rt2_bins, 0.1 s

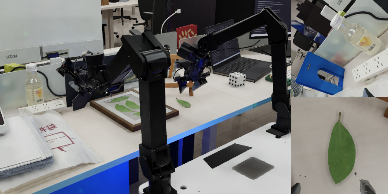R 370 -160 79, 43 -7 -90, -18 -98 -1, 59. L 499 326 210, 97 22 -14, 1 -60 -80, 70. Camera -610 830 627, 73 -57 -39, -62 -79 0

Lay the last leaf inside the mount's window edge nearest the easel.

0 127 126 128 128 128 127 83 128 128 128 128 128 128 49
